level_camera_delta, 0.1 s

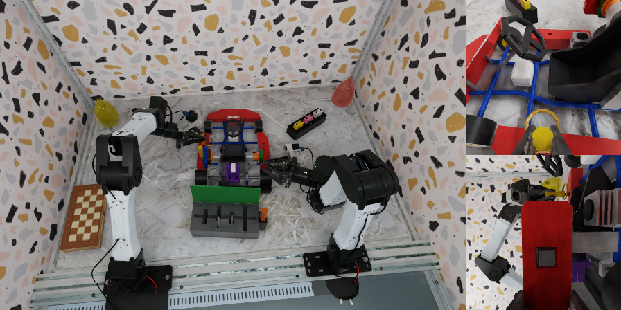R 99 797 465, -94 3 33, 3 100 0, 36. L -124 819 603, 89 45 6, 7 0 -100, 13. Camera 910, -1 84 54, 100 2 0

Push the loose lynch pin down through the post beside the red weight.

R500500500500500500489 L502478500501501497487
